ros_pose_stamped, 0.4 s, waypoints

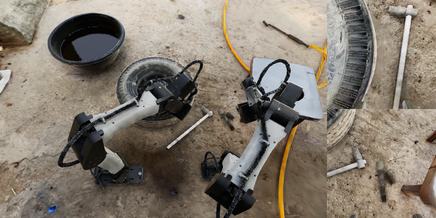R 182 -281 251, 65 6 -75, 24 -96 13, 49. L 217 -49 187, 33 -34 -88, -70 -71 1, 35. Camera -181 39 879, 50 -2 -86, -5 -100 -1
right_pose: {position: {x: 0.1824, y: -0.2812, z: 0.2508}, orientation: {x: 0.926, y: 0.139, z: 0.350, w: 0.020}}
right_gripper: {position: 0.0491}
left_pose: {position: {x: 0.2175, y: -0.0492, z: 0.1870}, orientation: {x: 0.898, y: -0.369, z: 0.221, w: 0.097}}
left_gripper: {position: 0.0346}

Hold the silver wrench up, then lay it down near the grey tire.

right_pose: {position: {x: 0.1807, y: -0.2722, z: 0.2586}, orientation: {x: 0.922, y: 0.151, z: 0.357, w: 0.004}}
right_gripper: {position: 0.0479}
left_pose: {position: {x: 0.2349, y: -0.1251, z: 0.0996}, orientation: {x: 0.876, y: -0.402, z: 0.239, w: 0.115}}
left_gripper: {position: 0.0336}
